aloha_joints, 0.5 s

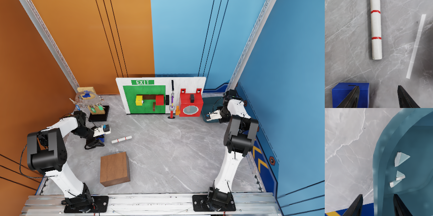R joints -17 123 100 -50 -1 -111, 463 -439 64, 27 -5 -96, 96 10 26, 45. L joints 12 104 67 -53 26 87, 322 299 50, 7 -43 -90, -97 -25 4, 57. Camera -123 -69 888, 64 0 -77, -1 -100 -1
[0.204, 1.821, 1.161, -0.924, 0.456, 1.517, 0.61, -0.297, 2.153, 1.753, -0.876, -0.026, -1.944, 0.48]

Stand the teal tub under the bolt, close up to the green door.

[0.141, 1.785, 1.128, -0.826, 0.496, 1.422, 0.62, -0.297, 2.153, 1.753, -0.876, -0.026, -1.944, 0.48]
